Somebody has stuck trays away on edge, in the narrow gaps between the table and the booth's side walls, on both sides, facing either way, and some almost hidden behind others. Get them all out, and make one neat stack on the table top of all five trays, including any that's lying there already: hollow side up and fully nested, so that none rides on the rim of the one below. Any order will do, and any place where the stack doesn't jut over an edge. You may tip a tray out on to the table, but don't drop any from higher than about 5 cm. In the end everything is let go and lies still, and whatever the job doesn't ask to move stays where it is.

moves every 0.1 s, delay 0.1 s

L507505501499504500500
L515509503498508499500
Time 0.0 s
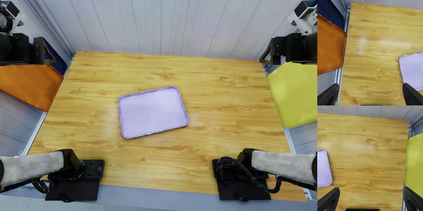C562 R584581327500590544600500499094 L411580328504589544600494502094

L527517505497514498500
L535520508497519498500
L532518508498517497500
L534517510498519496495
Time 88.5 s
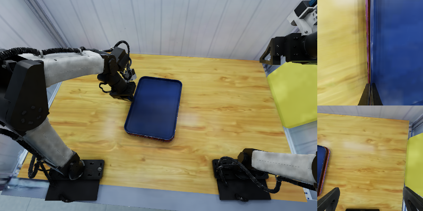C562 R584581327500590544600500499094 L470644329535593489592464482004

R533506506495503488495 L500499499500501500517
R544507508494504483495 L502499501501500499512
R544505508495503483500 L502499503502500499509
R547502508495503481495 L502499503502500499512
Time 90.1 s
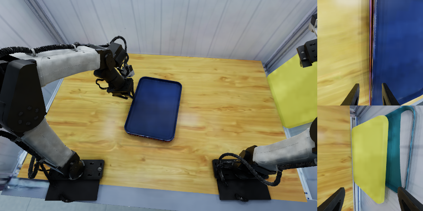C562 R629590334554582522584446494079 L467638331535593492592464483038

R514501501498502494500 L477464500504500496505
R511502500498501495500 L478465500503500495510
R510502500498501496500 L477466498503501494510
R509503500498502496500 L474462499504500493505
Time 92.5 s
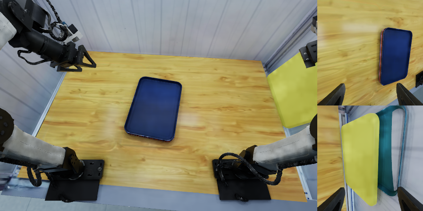C562 R632591335559579519581441494079 L435602340551585517586452485076

L504494496500502497500
L503494497
L502496498
L501498498
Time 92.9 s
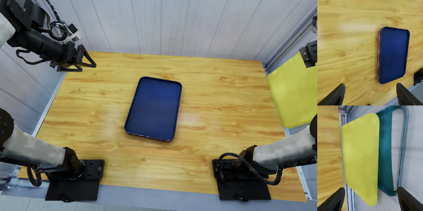C562 R632591335559579519581441494079 L436600340553583516585450483076

hold
hold
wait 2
R503503500501500501494
R506507500501500502494
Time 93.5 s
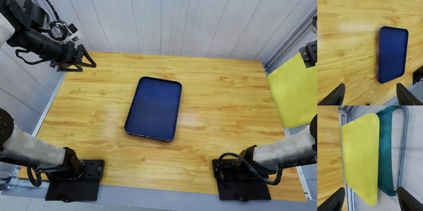C562 R632591335559579519581441493076 L436600339553583515584449483076

R513515500501500503489
R517523502501499503491
R519530504502498504487
R518529506502497504491
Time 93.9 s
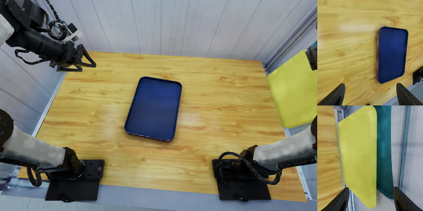C562 R638596332557580516582443492061 L436600339553583516584449483076

R513520509503497503495
R511514510504497502491
R509513509504497502491
R508514507503497502500
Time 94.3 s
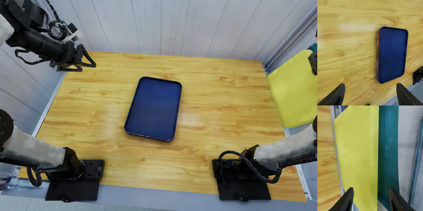C562 R642601333555582518583446492049 L436600339553583516584449483076

R507514506503498502500
R506513506502498502500
R503510506502498502500
R503509505502498502500
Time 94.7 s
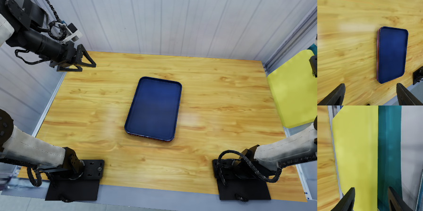C562 R645604333554582518584446491049 L436600339553583516584449483076

R503510505502498502500
R504511504502498502500
R503511504502498502500
R501509504
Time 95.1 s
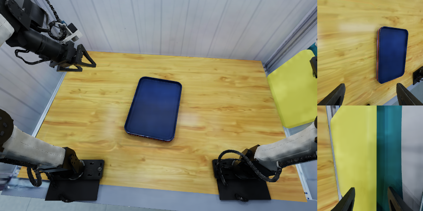C562 R646605333553582519584447491049 L436600339553583516584449483076

R499506505
R499505505
R499505504
R499505503
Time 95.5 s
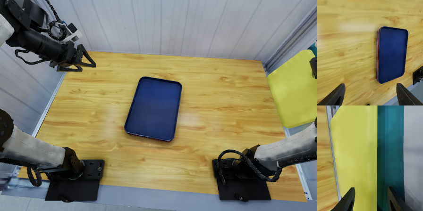C562 R647606334553582520585448491049 L436600339553583516584449483076

R499503502
hold
hold
hold
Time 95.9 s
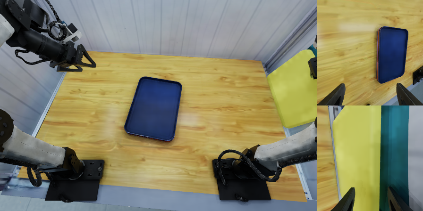C562 R646607334552583521585448492049 L436600339553583516584449483076

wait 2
R500502499
R500504499
R501507499
R501509500
R502509501
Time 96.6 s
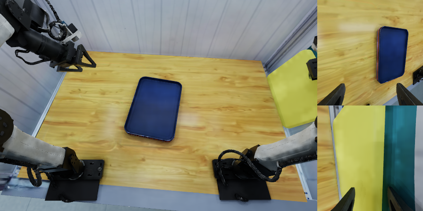C562 R646609334552583521586449492049 L436600339553583516584449483076

R502508501
R503505502
R502503501
R500500502501500500495
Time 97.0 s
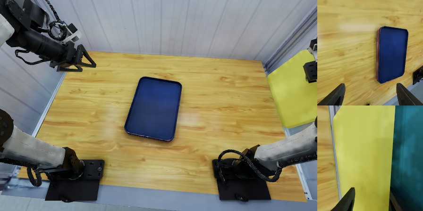C562 R647612334552583521586449492049 L436600339553583516584449483076

R497499501501500502495
R489498502501500507492
R482499502501500512494
R475499501501500517493
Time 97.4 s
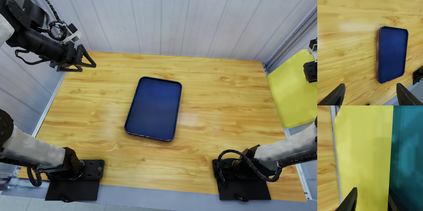C562 R645613334548585521588452493039 L436600339553583516584449483076

R471496501501500520495
R467496501502501522493
R465497500501501524495
R463500498501501526494
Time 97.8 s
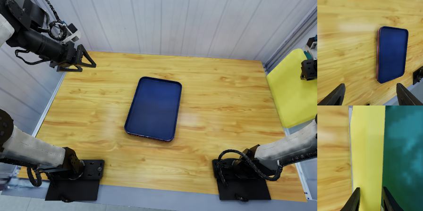C562 R639613336535591524594466493032 L436600339553583516584449483076

R464500498501501525500
R471499496500502520500
R474497496500502518500
R478496497500502516500
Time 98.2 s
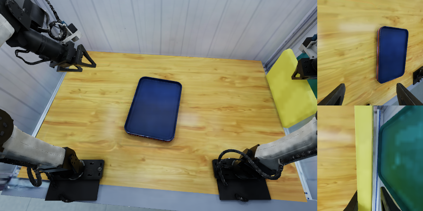C562 R631615336514596525599487493028 L436600339553583516584449483076

R480496497500502514500
R481495497500501513500
R483495497500501511500
R485494498500501511494
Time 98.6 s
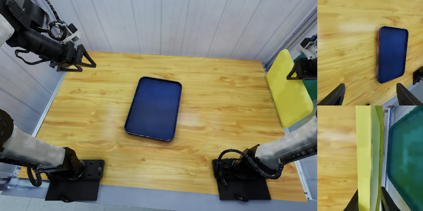C562 R627615336504596526600498493028 L436600339553583516584449483076

R485494498500502510494
R486494498499502510500
R488494497499502508500
R490493497499501506500
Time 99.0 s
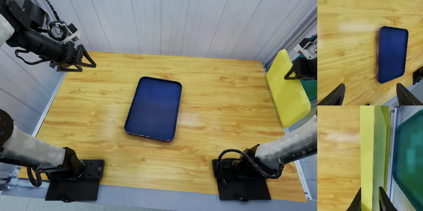C562 R625616337499596527600503492022 L436600339553583516584449483076

R493492497499501505500
R493492497499501504500
R494492496499502504500
R494492496499502503500
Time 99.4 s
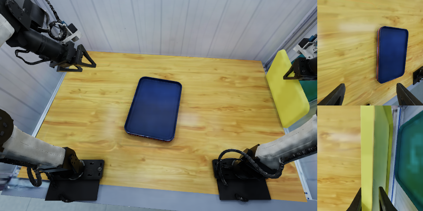C562 R624615337497596527600506492022 L436600339553583516584449483076

R495493496499501503500
R496496497
R498498498
hold
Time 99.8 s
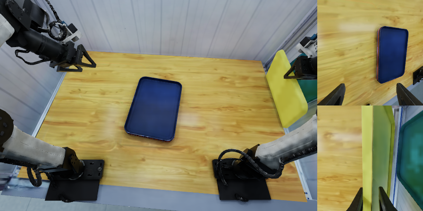C562 R623614336494596526599508492022 L436600339553583516584449483076

hold
hold
hold
R501500500500500499478
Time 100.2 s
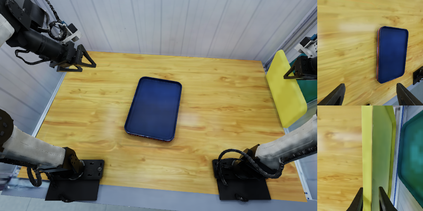C562 R622614336494596526599509491022 L436600339553583516584449483076

R501500500500500499478
R501501500500500499490
R501501500500500499490
R501500500500500499490
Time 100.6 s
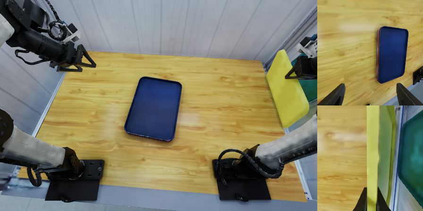C562 R622613336494596526599509491011 L436600339553583516584449483076

R501492500
R501483500501500499490
R501467501503500499490
R500455500504500499490
R496459499503500500490
R490469497502500501490
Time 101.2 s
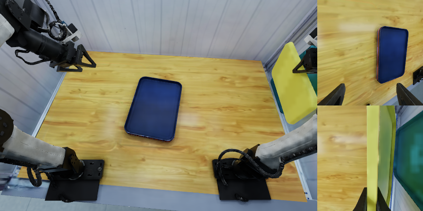C562 R624601337498595531599505491011 L436600339553583516584449483076

R475488494499499497490
R462498494499499493490
R452503493499499487490
R453499496502499481490
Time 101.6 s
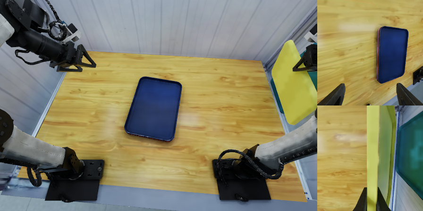C562 R614603334497597524600505492011 L436600339553583516584449483076

R462496501505501477490
R482495504506503481490
R485500505506504480490
R483503504506505479490
